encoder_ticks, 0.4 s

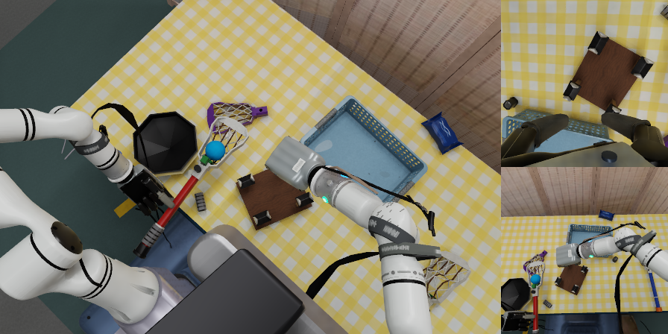R joints 91 -66 21 -61 3 -46 -94, 396 38 263, -9 -16 -98, -7 99 -16, 33, tips -10 73 129, -9 129 136, -15 89 80, -33 88 75, -52 93 72. L joints -10 -47 -42 -110 -136 45 114, 178 202 175, 8 -99 6, 2 -6 -100, 20, tips -7 79 128, -5 124 136, 5 90 80, 22 91 75, 41 97 72. Camera 210 -18 1110, 17 16 -97, 67 -74 0
3081,1291,2293,1351,2084,1529,982,33,-10,73,129,-9,129,136,-15,89,80,-33,88,75,-52,93,72,1932,1509,1566,799,502,2563,3350,20,-7,79,128,-5,124,136,5,90,80,22,91,75,41,97,72

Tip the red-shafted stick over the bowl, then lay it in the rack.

3080,1291,2293,1351,2086,1528,981,38,-10,73,129,-9,128,135,-15,89,80,-33,88,75,-52,93,72,2063,1512,1591,769,521,2527,3417,0,-7,79,128,-5,124,135,5,90,80,22,91,75,41,97,72
